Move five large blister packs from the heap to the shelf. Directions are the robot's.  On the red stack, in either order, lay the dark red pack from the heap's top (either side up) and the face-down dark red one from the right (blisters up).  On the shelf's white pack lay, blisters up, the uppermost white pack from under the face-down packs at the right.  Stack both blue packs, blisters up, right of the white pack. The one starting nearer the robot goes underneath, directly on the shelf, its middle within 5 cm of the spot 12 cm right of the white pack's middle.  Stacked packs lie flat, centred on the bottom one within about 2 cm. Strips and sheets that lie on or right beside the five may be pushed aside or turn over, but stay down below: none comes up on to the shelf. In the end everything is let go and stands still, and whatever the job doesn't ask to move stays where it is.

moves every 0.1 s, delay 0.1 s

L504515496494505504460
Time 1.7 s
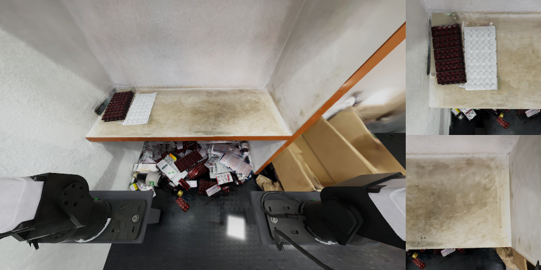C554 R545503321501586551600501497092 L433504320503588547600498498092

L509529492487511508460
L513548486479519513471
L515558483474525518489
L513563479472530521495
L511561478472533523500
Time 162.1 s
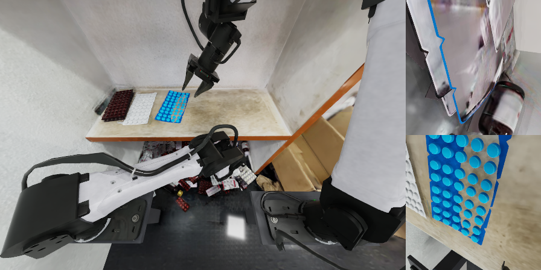C554 R488561339442581488581558498043 L550665333543552574530415543021

L500504498496493499500
L503501500497492498500
L502502501497492498500
L501504501497492498500
L500506501498492499500
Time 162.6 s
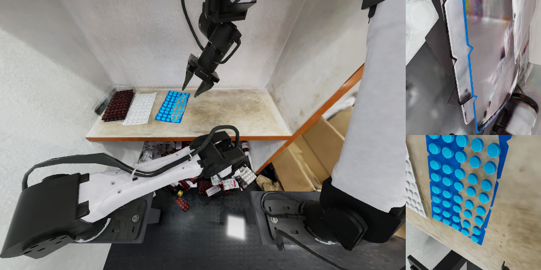C554 R488561339442581488581558498043 L549667333535557575528418549021

L499509501498493499500
L496511498498495500500
L491515494498496501500
L487518491498498502500
L487518491498499502500
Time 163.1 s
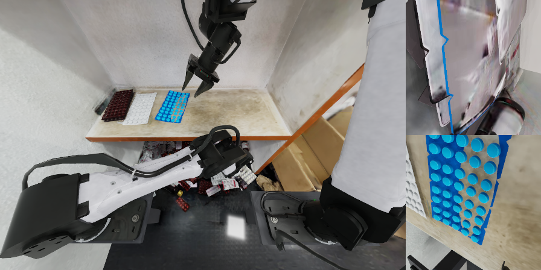C554 R488561339442581488581558498043 L552665336531556577522417551021

L487519490498499503500
L487519490498499503500
L488518490498500503500
L488517492498500503500
L491511495
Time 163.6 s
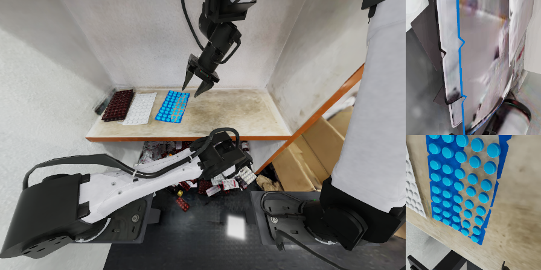C554 R488561339442581488581558498043 L551667334530556577522417552021

L496505498
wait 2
L500499501
L502498503
L502498504
L503498506
L504498507
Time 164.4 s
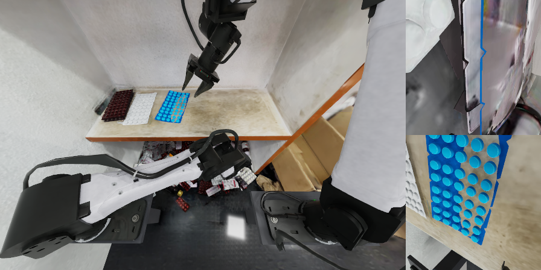C554 R488561339442581488581558498043 L549669334529558576523418553021

L504498508
L503499506
L501500504
L500500504
L500500504
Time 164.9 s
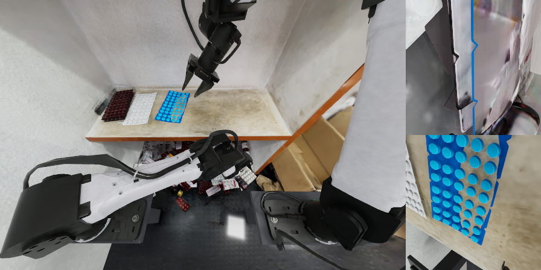C554 R488561339442581488581558498043 L551669334529557576523418553021

L500500504
L500499504
L499500503
L499500503
L500500502
hold
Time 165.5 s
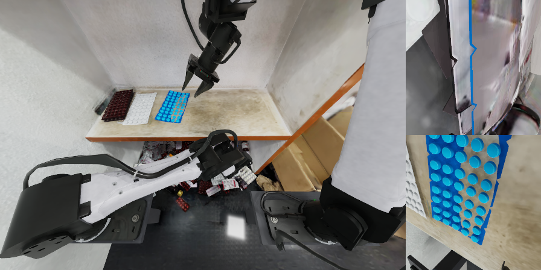C554 R488561339442581488581558498043 L551669335529558576523418553021

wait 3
L500499501
L500499502
L500499503
L501499504
L501499504
L500500503
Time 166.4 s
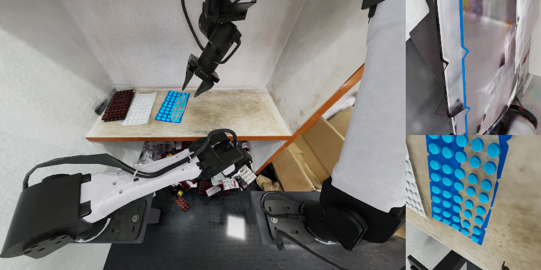C554 R488561339442581488581558498043 L551668336530557576523418553021

hold
L499501500
L499501499
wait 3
L499501501
L500501502
L500501503
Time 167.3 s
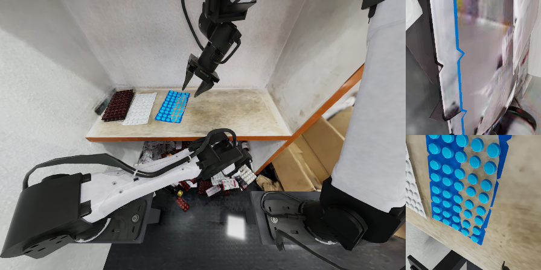C554 R488561339442581488581558498043 L551668337530558576523418553021

L501500504
L500500503
hold
hold
hold
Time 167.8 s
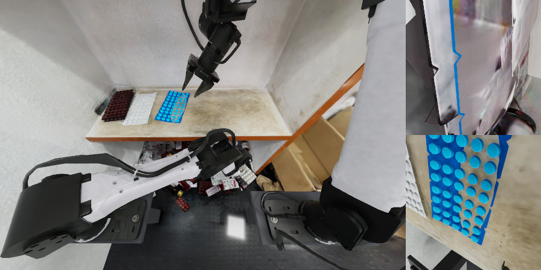C554 R488561339442581488581558498043 L552668338530558576523418553021

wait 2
L499501500500501500495
L499501500500501500495
L499500500500500500495
L500499500500500500495
L501499499500500499495
L501499499500500499495
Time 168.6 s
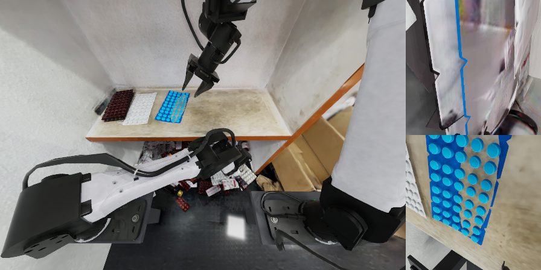C554 R488561339442581488581558498043 L551669338530558576524419553013

L500499499500500500495
hold
hold
hold
hold
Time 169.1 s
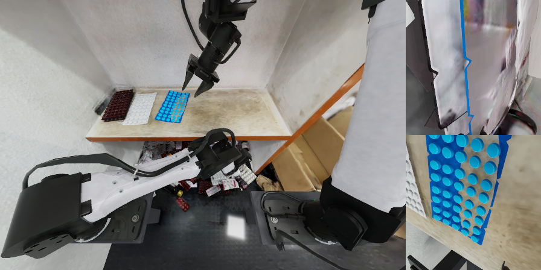C554 R488561339442581488581558498043 L551669338530558576524418553009

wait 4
L502499500
L502499500
L502499501
L501499501
L502498501
L502498501
L502498501
L502498502
L502497502
L501495498502501498500
L500493494502502498500
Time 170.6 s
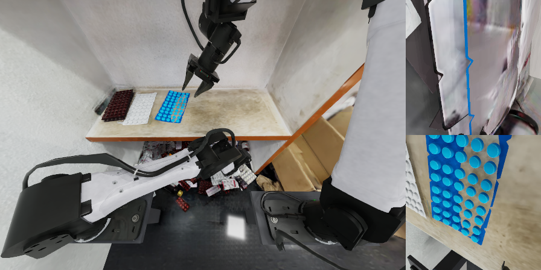C554 R488561339442581488581558498043 L551669338530558576524418553009

L498493491503503499500
L500492489503504500500
L502492487503505500500
L504492486503505500500
L505492487503506499500
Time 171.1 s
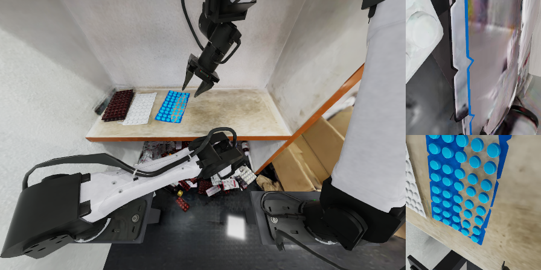C554 R488561339442581488581558498043 L548669334533556576524417551009

L505492488503506499500
L506493490502505500500
L507493490502505500500
L507493489501505500500
L506493488501506500500
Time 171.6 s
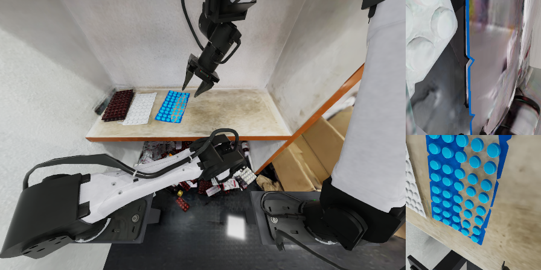C554 R488561339442581488581558498043 L547669331535554576525416548008

L507493492501505500500
L508494494501504499500
L509493496501504499500
L509493496501504499500
L509493496501504499500
L509493496501504499500
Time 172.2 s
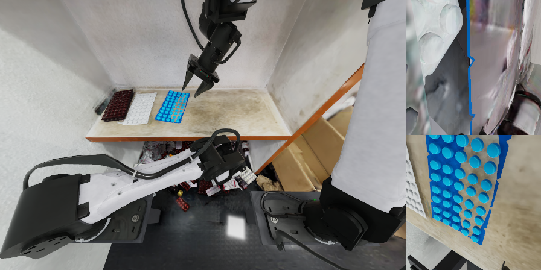C554 R488561339442581488581558498043 L546668329536554576526416548008

L509494497501503499500
L508494499
L506494501
L504495502
L502496503
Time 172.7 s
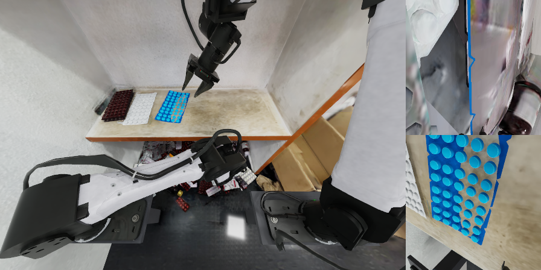C554 R488561339442581488581558498043 L548668327539554574527416547008

L501497503
L500498502
L500498502
L500498502
L500499502
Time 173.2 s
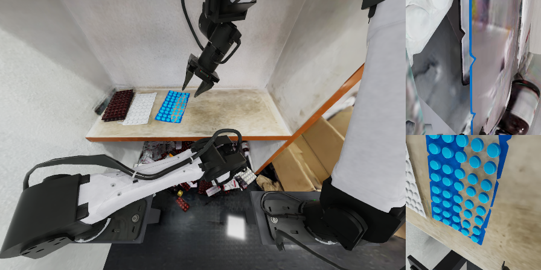C554 R488561339442581488581558498043 L548667328539554575527416547008

L499499502
hold
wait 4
L499501501500500500518
L499502500500500500518
L499503499500500500511
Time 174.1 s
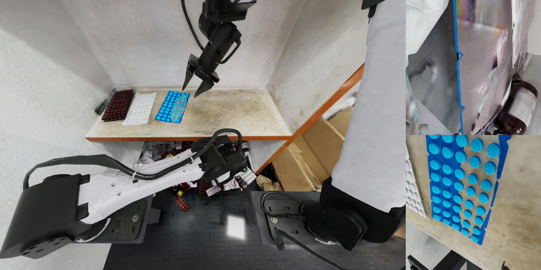C554 R488561339442581488581558498043 L548667328539553575527415546020

L499504498
L500504498
L500505498
L498504495499499500500
L497504492499498500500
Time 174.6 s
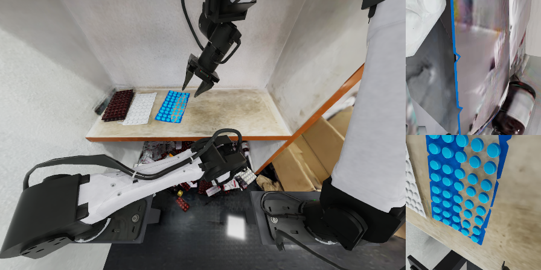C554 R488561339442581488581558498043 L548666328539553576526415546025

L497505491
L496503489500495500500
L494501490501493501500
L493499491502491501500
L492498492503490501500
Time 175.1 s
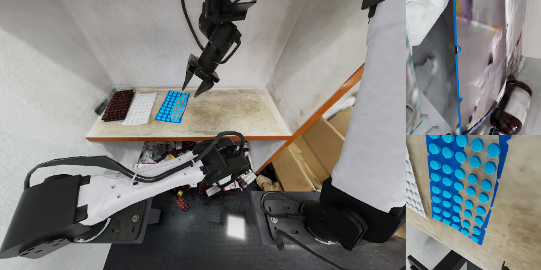C554 R488561339442581488581558498043 L548665327535551579525414544025

L492500495502492501500
L493502496501495500500
L495503497500497500500
L496504497
L497505496
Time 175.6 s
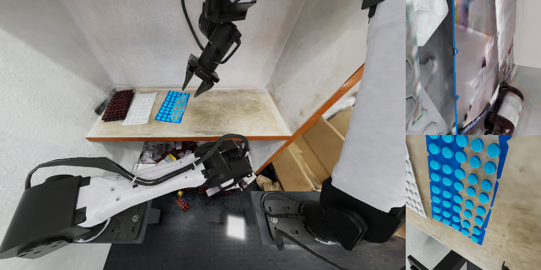C554 R488561339442581488581558498043 L547664326528547583523412542025

L498505495
L498505496
L498505496
L498504498
L498504498
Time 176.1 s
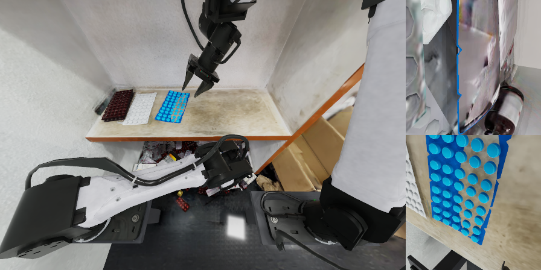C554 R488561339442581488581558498043 L547664325528548583522412543025

L498503499
L498503499
L498503499
L498503499
L498503499
L498503499
L499503499
L499503499
L499503499
L499502499
L499502499
L499502500502498501522
L498501501504496501522
L498499502506494501510
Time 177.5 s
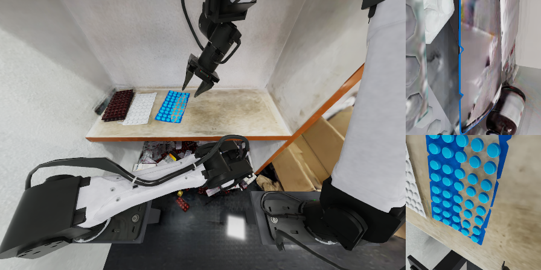C554 R488561339442581488581558498043 L547664325528548583522412543042

L494500502507493502500
L491501503508492503500
L491501503509491503500
L491501502507493502500
L491500502504495501500
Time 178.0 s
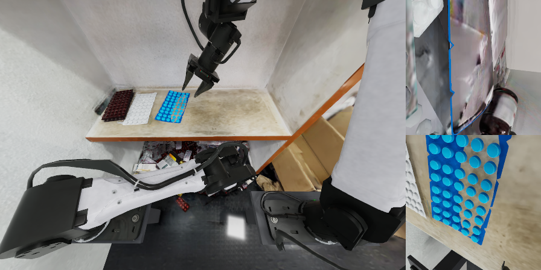C554 R488561339442581488581558498043 L548664326522541588521410537047

L491500502503496501500
L493501502502497501500
L493501502502497501500
L495502501
L496501501
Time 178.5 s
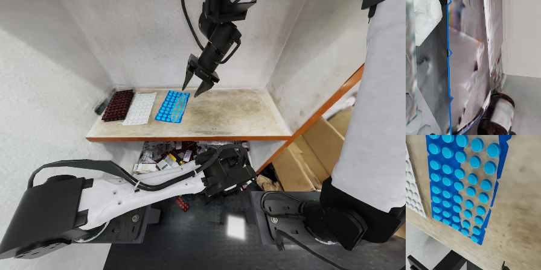C554 R488561339442581488581558498043 L547663326519539590521409535047

L498501500
hold
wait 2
L500502502499500499500
L499503503
L499505505498501499500
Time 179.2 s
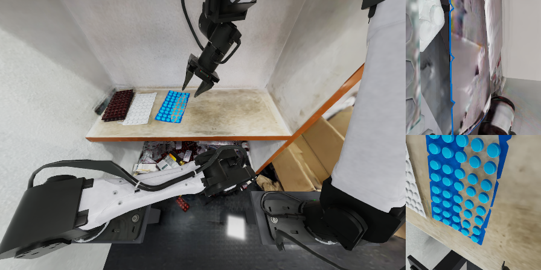C554 R488561339442581488581558498043 L546663326518538591520408535047

L498506506497501499500
L499505505497501499500
L499504505
L499504504
L500503503
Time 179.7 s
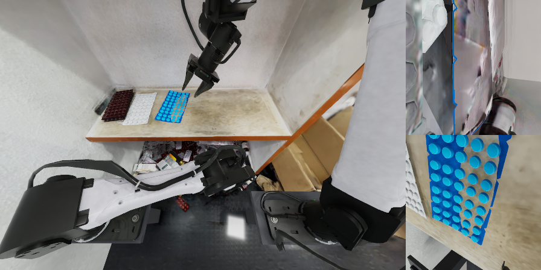C554 R488561339442581488581558498043 L546664327518539590519408535047

L500504505
L500504507498502499500
L500504508
L500504507
L501504507
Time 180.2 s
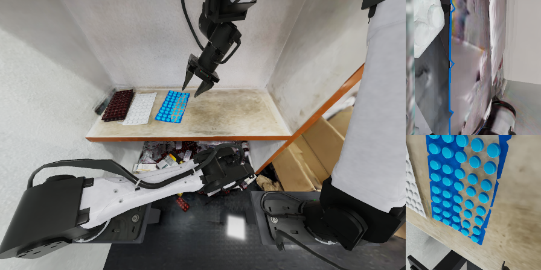C554 R488561339442581488581558498043 L547664329519540590517409537047

L501505507
L501505507499502502500
L500505507499502503500
L499506506499503503500
L499506506500503503500
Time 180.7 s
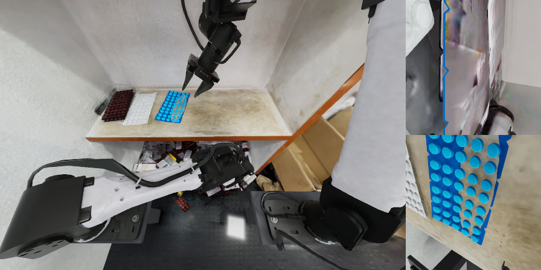C554 R488561339442581488581558498043 L548665332520540590516408537047

L499506506500503503500
L498507506499503504500
L497507504499503504500
L497507502499503504500
L496507499499503504500
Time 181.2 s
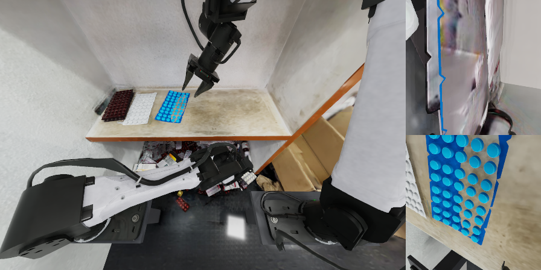C554 R488561339442581488581558498043 L549665335521539589516408536047

L496506499499502504500
L496506498499502503500
L496506499499502503500
L495506498499502503500
L495506498499501503500
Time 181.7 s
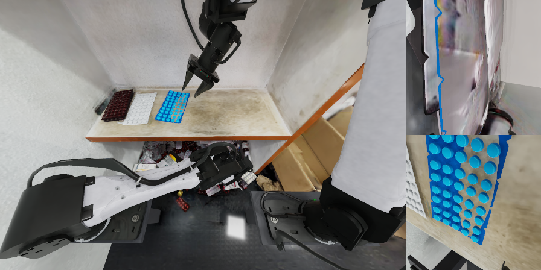C554 R488561339442581488581558498043 L549665335522539589517408536047

L495506498
L495506498
L495505498
L495505498
L495505498
L495505498
L496504498
L496504498
L496504498
L496504498
L497504498
L497503499
L497503499
L497503499
L497503499
L497503499
L498503499
L498503499
L497503498
L497503498500500501495
L498503499500500501495
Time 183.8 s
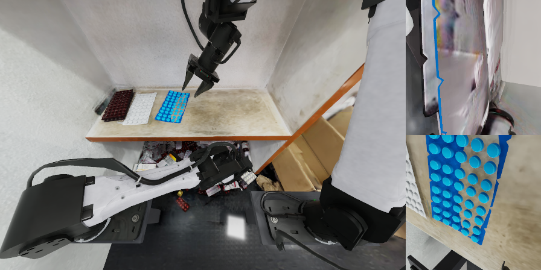C554 R488561339442581488581558498043 L549665335522540589518409536046

L498503499500500501495
L500501500500500500495
L500500500500500500495
L501499500500500500495
L501499501500500500495
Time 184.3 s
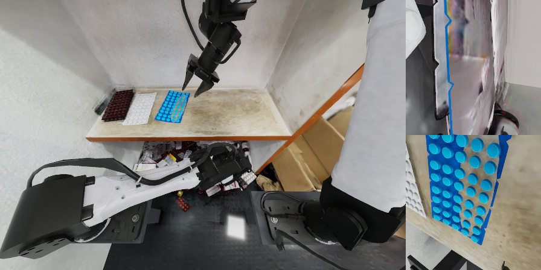C554 R488561339442581488581558498043 L548666335522540589519409537035

L502498501500500499495
L503497501501500499495
L503497501501500499495
L503497501501500499495
L503496501500500498495
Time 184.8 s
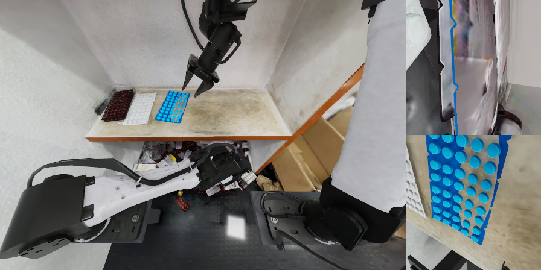C554 R488561339442581488581558498043 L547667335522541589520409537026

L504496502500500498495
L503497501500500499495
L503496501500500499495
L504496502501500498495
L503496502500500499495
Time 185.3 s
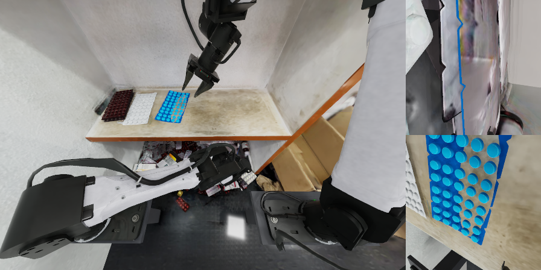C554 R488561339442581488581558498043 L547667335522541589521409537017

L503497501500500499495
L503497501500500499495
L503497501500500499495
L503497501
L503497501
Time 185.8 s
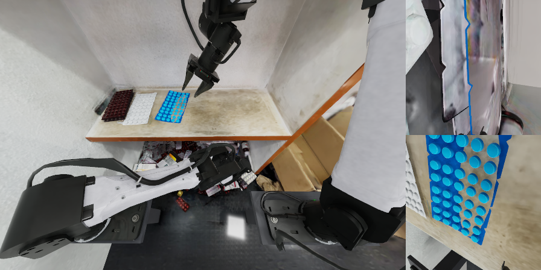C554 R488561339442581488581558498043 L547667335522541589521409537008

L503497501
L503497501
L503497501
L503497501
L503497501
L503497501
L503497501
L503497501
L502497501
L502497501
L502498501
L502498501
L502497501
L502497501
L502498501
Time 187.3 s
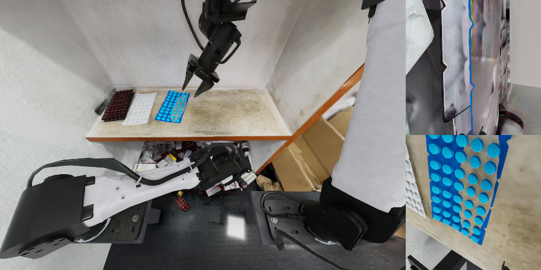C554 R488561339442581488581558498043 L547667335522541588520409537008

L502498501
L502498501
L502498501
L501498501
L501498501
L503498498500501500500
L504498495500503500500
L504498492499504500500
L504498490498505501500
L504498490497505501500
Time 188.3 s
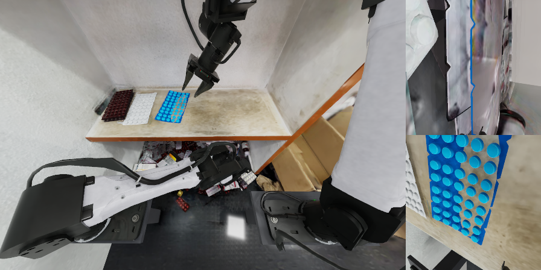C554 R488561339442581488581558498043 L547668334523543587521410538008

L504498490497505500500
L505498492499504499500
L506498494500503499500
L506497495
L505497495
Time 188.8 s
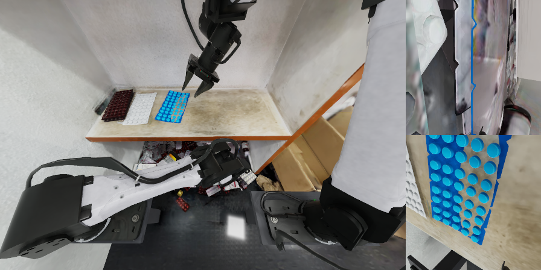C554 R488561339442581488581558498043 L546668332525546585524412541008

L505497496
L505497496
L505497496
L505497497
L504497498
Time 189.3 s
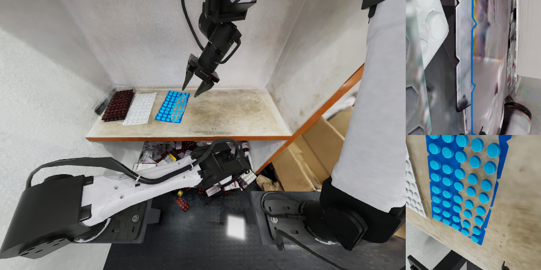C554 R488561339442581488581558498043 L547668331526546585524412540008

L502497500
L501498501
L501498502
L501498502
L501498502
L501498502
L501498502
L501498502
L501498501
L501498501
L501498501
L502499501499500500518
